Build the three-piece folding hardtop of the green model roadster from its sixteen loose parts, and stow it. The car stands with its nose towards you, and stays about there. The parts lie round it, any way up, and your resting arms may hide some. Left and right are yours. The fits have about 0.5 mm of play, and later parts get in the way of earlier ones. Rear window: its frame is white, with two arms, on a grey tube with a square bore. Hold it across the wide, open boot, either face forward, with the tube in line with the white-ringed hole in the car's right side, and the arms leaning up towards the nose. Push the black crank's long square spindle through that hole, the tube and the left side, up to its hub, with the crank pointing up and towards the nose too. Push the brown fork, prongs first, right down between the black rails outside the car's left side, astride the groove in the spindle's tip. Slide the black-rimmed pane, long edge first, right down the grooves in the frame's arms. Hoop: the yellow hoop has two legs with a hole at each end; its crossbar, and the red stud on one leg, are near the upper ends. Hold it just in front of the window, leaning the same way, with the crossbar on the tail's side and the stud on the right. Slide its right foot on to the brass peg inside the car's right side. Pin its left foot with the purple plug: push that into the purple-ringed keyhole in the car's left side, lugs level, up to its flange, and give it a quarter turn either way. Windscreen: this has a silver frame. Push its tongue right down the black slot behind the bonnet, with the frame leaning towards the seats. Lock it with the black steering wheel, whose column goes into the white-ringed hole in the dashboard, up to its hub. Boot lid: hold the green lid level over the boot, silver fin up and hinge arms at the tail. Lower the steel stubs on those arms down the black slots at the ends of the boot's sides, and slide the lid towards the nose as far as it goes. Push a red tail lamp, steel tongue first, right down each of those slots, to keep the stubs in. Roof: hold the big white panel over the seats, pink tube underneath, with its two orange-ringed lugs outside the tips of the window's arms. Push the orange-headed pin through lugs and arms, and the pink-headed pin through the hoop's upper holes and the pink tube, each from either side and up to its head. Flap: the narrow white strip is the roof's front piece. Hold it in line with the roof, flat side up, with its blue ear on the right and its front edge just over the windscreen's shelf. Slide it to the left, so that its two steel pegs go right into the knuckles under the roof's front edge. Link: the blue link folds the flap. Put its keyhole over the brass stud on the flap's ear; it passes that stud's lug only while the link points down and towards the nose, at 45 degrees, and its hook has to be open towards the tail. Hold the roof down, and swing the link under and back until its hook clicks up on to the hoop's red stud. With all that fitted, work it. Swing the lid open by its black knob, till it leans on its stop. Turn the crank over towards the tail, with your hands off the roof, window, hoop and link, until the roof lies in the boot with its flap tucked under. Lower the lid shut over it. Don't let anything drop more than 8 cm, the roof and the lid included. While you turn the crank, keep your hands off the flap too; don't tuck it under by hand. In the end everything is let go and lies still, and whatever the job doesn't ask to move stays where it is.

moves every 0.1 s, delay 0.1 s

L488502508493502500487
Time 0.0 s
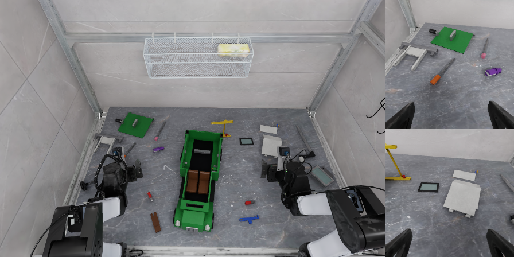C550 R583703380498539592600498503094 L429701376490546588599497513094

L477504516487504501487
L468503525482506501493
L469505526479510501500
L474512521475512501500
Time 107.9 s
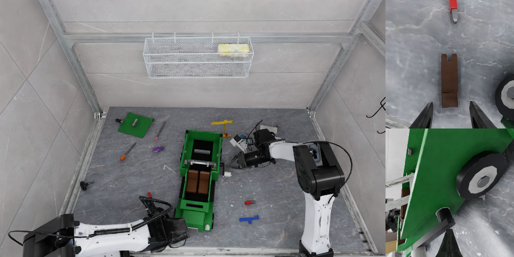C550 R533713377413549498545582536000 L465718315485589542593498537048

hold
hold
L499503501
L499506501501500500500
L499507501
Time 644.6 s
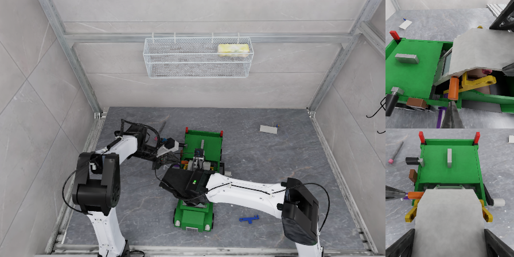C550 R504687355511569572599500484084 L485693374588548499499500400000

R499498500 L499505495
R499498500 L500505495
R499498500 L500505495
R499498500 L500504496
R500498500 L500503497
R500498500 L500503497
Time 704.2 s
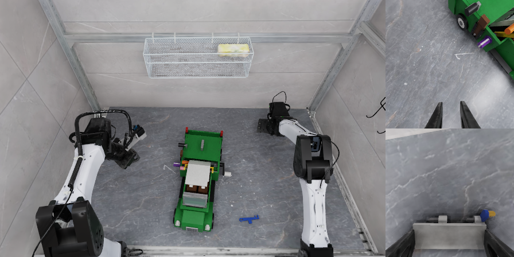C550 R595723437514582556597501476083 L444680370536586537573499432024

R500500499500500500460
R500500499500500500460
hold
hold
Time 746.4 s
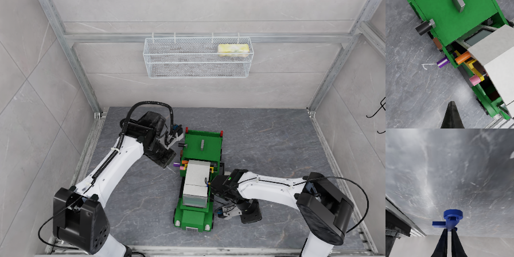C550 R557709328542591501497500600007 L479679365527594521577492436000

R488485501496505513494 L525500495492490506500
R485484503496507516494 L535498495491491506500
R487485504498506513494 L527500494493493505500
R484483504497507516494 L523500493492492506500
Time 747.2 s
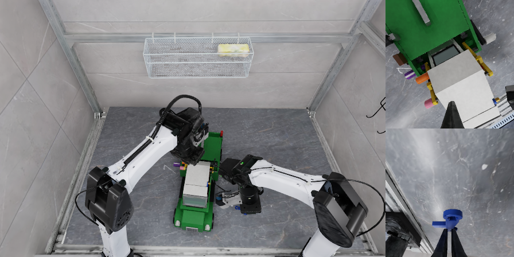C550 R552705329519597487509511599007 L499678362520597510582489444000

R470480506493510528494 L500501497497495505500
R470480507494511529494 L495501498498496504500
R468480509495511530494 L495501499499497504500
R466479510496511530494 L496500501500498503500
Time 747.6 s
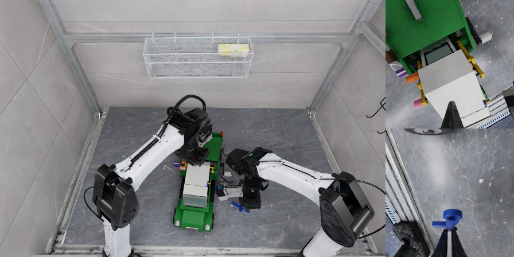C550 R546702329493597475518526595007 L501678360518598507584488448000

R466479511496511530494 L497500502500498503500
R466480511496511530494 L498500502501498503500
R467481511496511530494 L498501502501498503500
R468482509495511530494 L498502502
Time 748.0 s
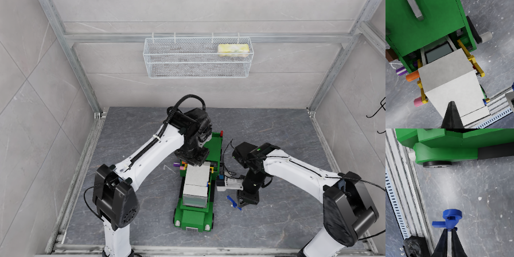C550 R539699330468590471521537590007 L501678360518598507585488448000

R469482509495512530494 L498501502
R469482511495513530494 L498501502
R469481512495513531494 L498502502
R469480513496513531494 L498501502
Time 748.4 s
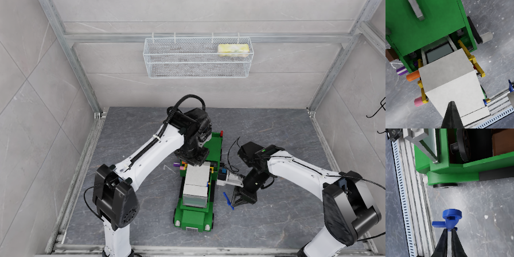C550 R533699331446578468522550584007 L501678360518598507585488449000

R469479514496513531494 L498501502
R470479515497512530494 L498502502
R472478516498511529494 L498501502
R476478516499510525494 L498501502
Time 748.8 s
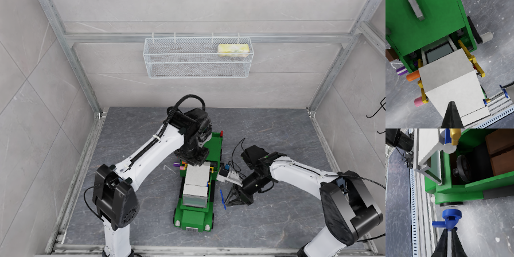C550 R527699331428562470520561577007 L501678360518598507585488449000

R478478515500508523494 L498502502
R480478515501507521494 L498501502
R483479514502506519494 L498501502
R485481513502505518494 L498502501
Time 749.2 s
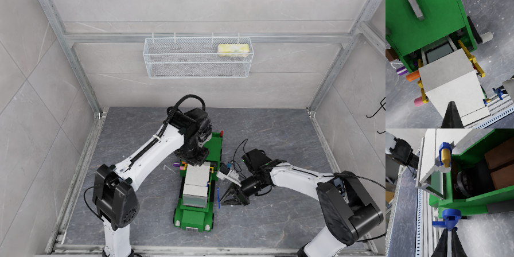C550 R523700332418550473518568571007 L501678360518598507585488449000

R485482512502505517494 L498501502
R488482511503503514494 L498501502
R490482510504502512494 L498501502
R492481510505500510494 L498501502
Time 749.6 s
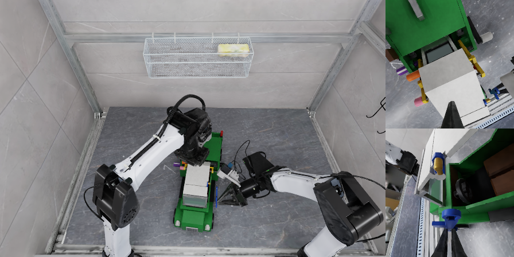C550 R521699333413543476515570569007 L501678360518598507585488449000

R494483507505500508494 L498501502
R495485506504500507494 L499501501
R495485506504500506494
R496486505504500506494
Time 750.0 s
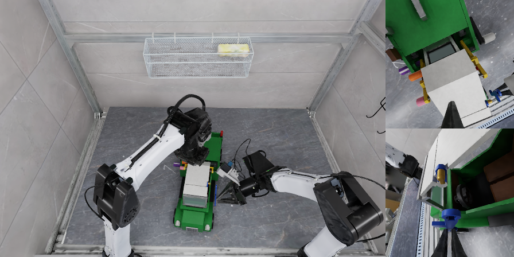C550 R520699334412542476515570570007 L500678361516598508586490449000

R496486505504499506494
R496486505504500506494
R496486505504499506494
R496486505504500506494
R497486506504500506494
R496486505504499506494
R496486505504499506494
R496486505504499506494
R496486505504499506494
R496486505504499506494
R496486505504499506494
R496486505504499506494
R496486505504499506494
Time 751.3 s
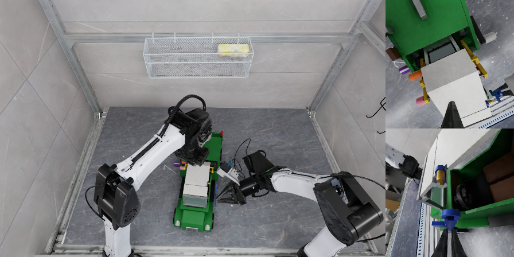C550 R520698334412541476514571569007 L500678361515599508586491449000

R496487505504499506494
R497489505504500505494
R497491505504500504494
R498492504503500502494
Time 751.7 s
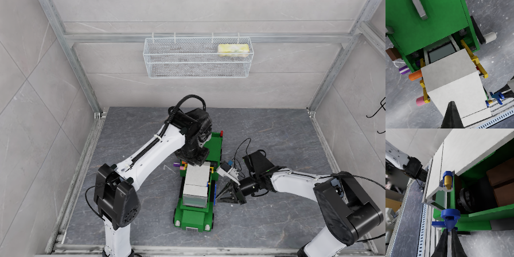C550 R519697334411539476511570570007 L500678361515599508586491449000

R499494503
R499494503
R499494503
R496495503503501501494
R494496503504500501494
R491497504505501501494
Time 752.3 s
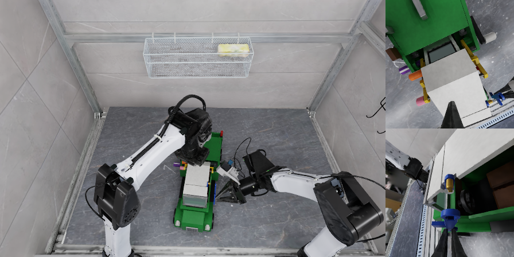C550 R519696335411538477511569571006 L500678361515599508586491449000

R492499504504501501494
R493500503503501500494
R496502502
R498503502
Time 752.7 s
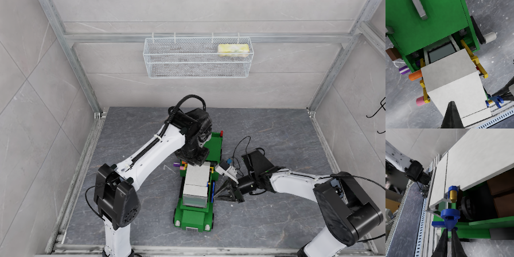C550 R517695335410537477509568573006 L500678361515599508586491449000

R499504501
R499504501
R499504501
R499504501
R499504501
R499504501
R499504500
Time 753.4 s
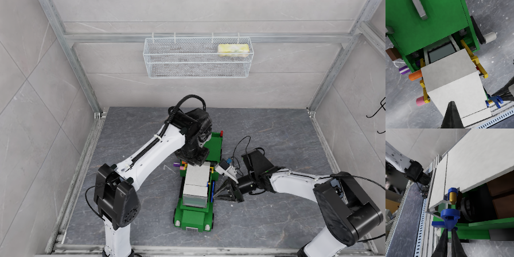C550 R517695336410537478510567573006 L500678361515599508586491449000

R500503500
R500502500
hold
hold
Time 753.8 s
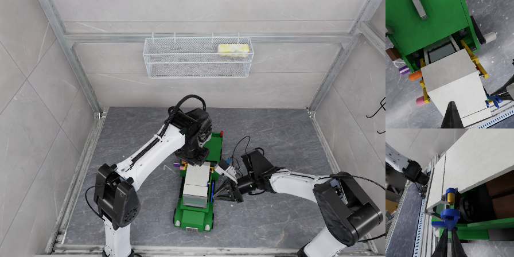C550 R517696336410538478511567574006 L500678361515599508586491449000

R498502499
R496502498
R497502498
R498502499
hold
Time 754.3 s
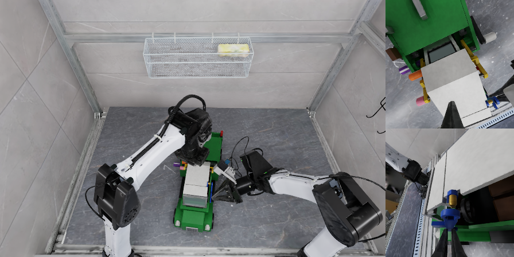C550 R516696335410538478510567574006 L500678361515599508586491449000

hold
hold
R500502499
hold
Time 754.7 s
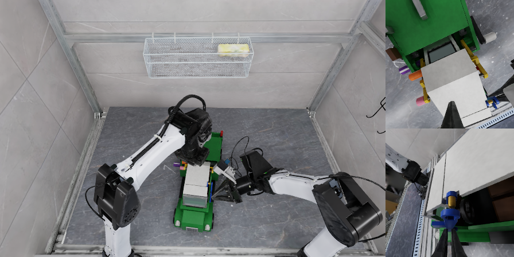C550 R516696335410538479511567574006 L500678361515599508586491449000

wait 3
R499501501
R497501501
R497501501
R498501501
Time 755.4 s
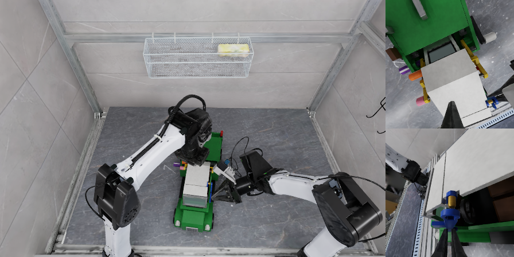C550 R515696335410538479511566574006 L500678361515599508586491449000

hold
hold
hold
hold
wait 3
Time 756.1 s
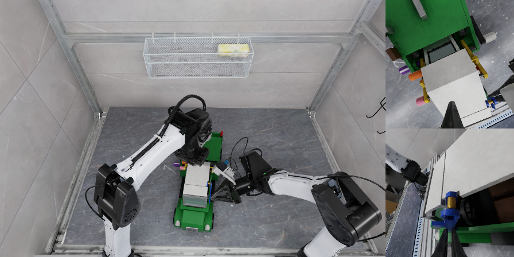C550 R515697335410538478511567573006 L500678361515599508586491449000

hold
R499498501
R498498502
R496498502
R496498502
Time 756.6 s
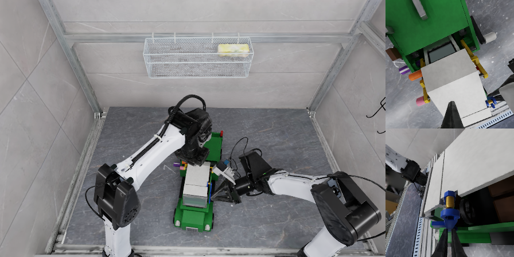C550 R515697335410538479511567573006 L500678361515599508586491449000

R497498502
R498497502
R498497502
R498497502
R498497502
R498497502
R498497502
R498497502
R498498501
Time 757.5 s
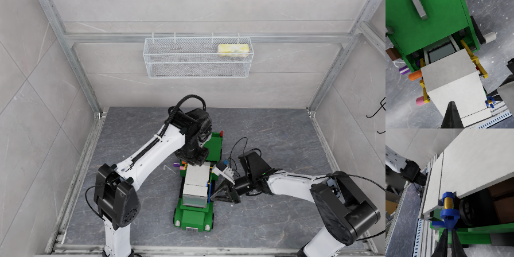C550 R515697336410538479511567573006 L500678361515599508586491449000

R499498501
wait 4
R498498500
R496497500
R497498499
R497498500
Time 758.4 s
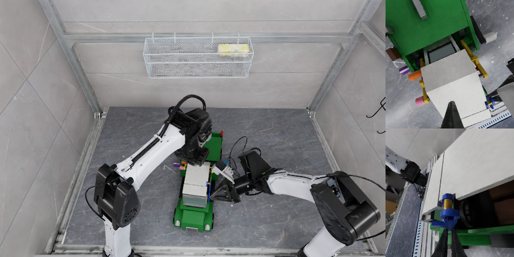C550 R514696336410538479511567573006 L500678361515599508586491449000

R497498500
R497498500
R497498500
R497498500
R497498500
R497498500
R500500500500500500494
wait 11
R499499500
R498499500
R497498500
R497498500
R497498500
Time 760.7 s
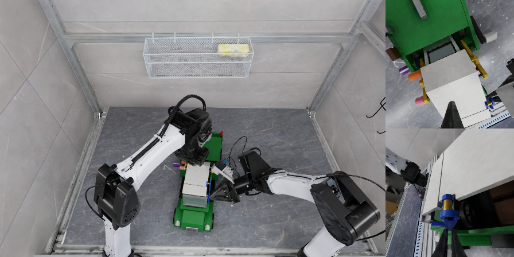C550 R514696336410538479512568572006 L500678361515599508586491449000

R497498500
R497498500
R497498500
R497498500
R497498500
R497498500
R497498500
R497498500
R496498500
R496498500
R496498500
R496498500
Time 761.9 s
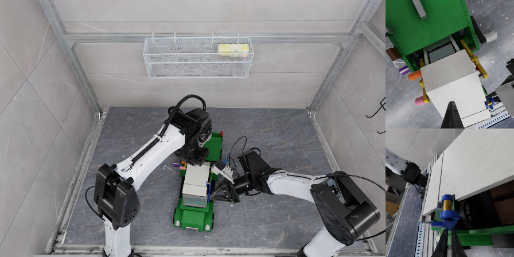C550 R514696336410539478512569572006 L500678361515599508586491449000

R497498500
R497498500
R497498500
R497498500
R497498500
R500499499501500500494
R503499499499500500494
R505500499498501499494
R505500499
R504500499
R503499499499500500494
R501498499500500500494
R501499499
R501499499
R501499499
R501499499
R501499499
R501499499
R501499499
R501499499
R501499499
R501499499
R501499499
R501499499
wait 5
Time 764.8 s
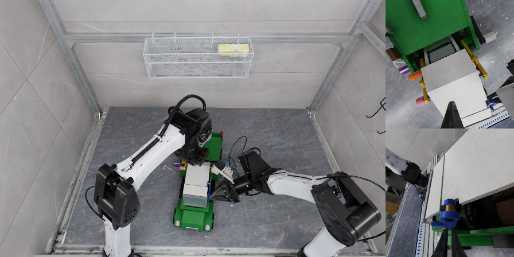C550 R514696335410539478512569572006 L500678361515599508586491449000

R499500500
R497500500
R496500501
R494500501
R495500501
R495500501
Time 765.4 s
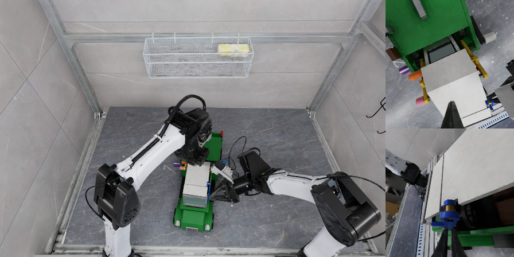C550 R513696335410539479513569571006 L500678361515599508586491449000

R496500501
R496500501
R496500501
R497500501
R497500501
R497500501
R497500501
R497500501
R497500501
R500500501503500500494
R503500501504500500494
R503501502506500500494
R503502503508500499494
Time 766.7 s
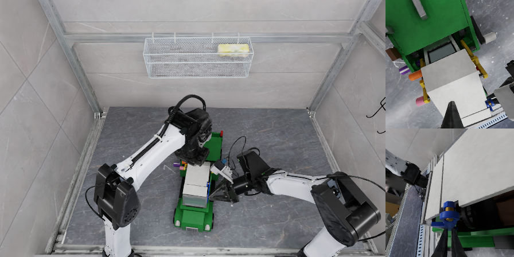C550 R513696335410539479513569572006 L500678361515599508586491449000

R501502503507500499494
R499502502506500499494
R498501502505500499494
R499500501503500500494
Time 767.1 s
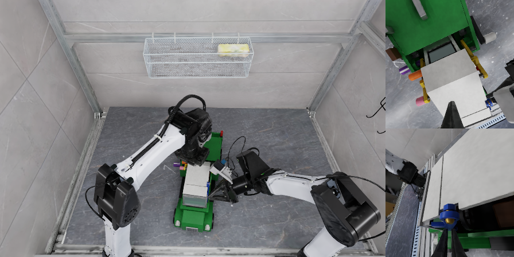C550 R512697336411541481514565575006 L500678361515599508586491449000

hold
hold
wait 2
R501501502505500500494 L500503500
R501502503508500499494 L500506501
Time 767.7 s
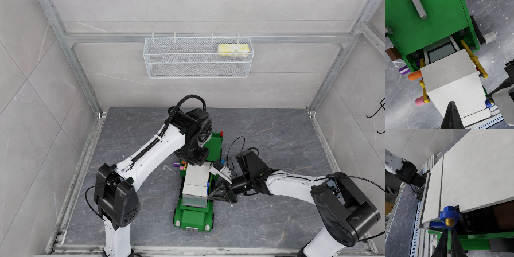C550 R512697336411541481514564575006 L500678361515599508586491449000

R501503503510499499494 L501509501
R500503503509500499494 L500510500
R501503503510500499494 L500512500
R501503504512500498494 L500512500
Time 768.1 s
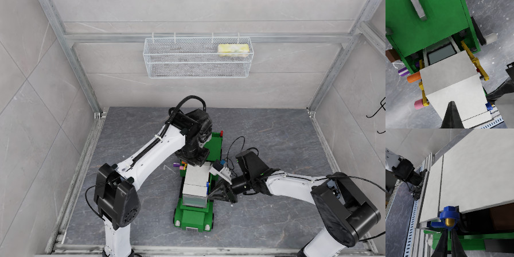C550 R512697337411543483514559580006 L500679361515599508586491449000

R501503505514500498494 L501512500
R501503504512500499494 L500510500
R501504505514501498494 L500510500
R502505507517501498494 L500511500
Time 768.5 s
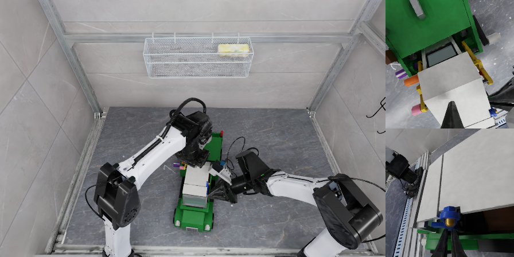C550 R512698338412546487514550585006 L501682361515599508586491449000

R502504506514501498494 L499509500
R502505507515501498494 L499508499
R502506508517501497494 L498507498499500501500
R502507510520501496494 L497507498
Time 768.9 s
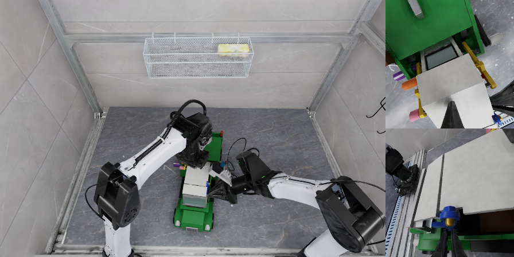C550 R513698340413548494515538591006 L501684361515599508586491449000

R503506511521501496494 L498505498
R503506511522501496494 L498505498
R503506511523501496494 L498505498
R503505512523502496494 L498504498
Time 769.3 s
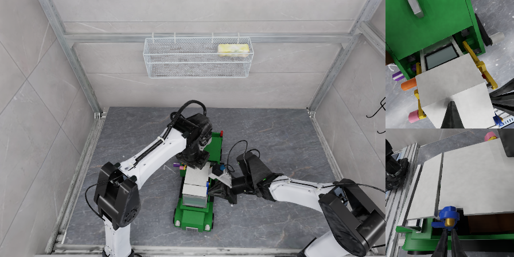C550 R513699343414552504516519597006 L501684361515599508586491449000

R503503511522501497494 L498505498
R502502507516501498494 L498504498
R502501505510501498494 L498504498
R502501502505501499494 L498504498
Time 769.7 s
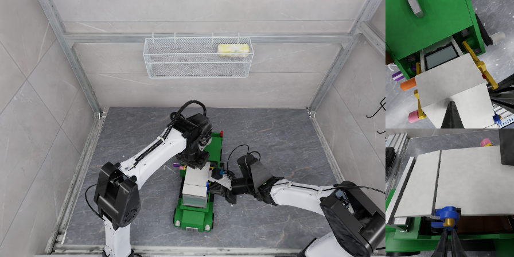C550 R513700345416552512516503599006 L501684361515599508586491449000

R502501501503500499494 L498504498
L498504498
L498504498
L498504498
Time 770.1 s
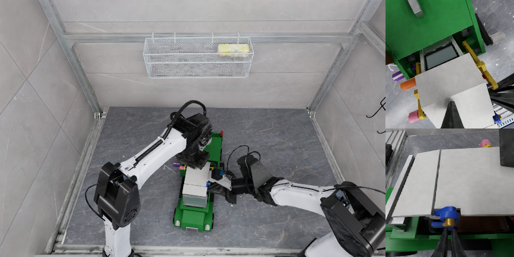C550 R514700346416553513516501599006 L501684361515599508586491449000

L498504498
R501501500500501500530 L499501499499500500500
R501501501500501500530 L501498499500500500500
R502501501499501499521 L501498499
